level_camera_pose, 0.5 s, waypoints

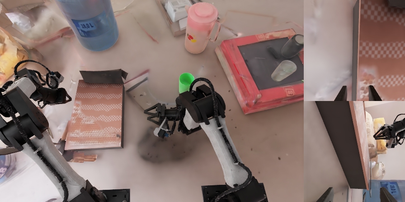R -57 824 291, -98 17 6, -16 -97 19, 61. L -449 779 364, 20 95 25, 98 -21 1, 28. Camera 911, -4 91 41, 100 5 0
R486706323402517506484403519061 L388695341520595525598479501028

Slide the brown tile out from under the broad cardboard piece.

R486706323402517506484403519060 L390697341522595523598478499028
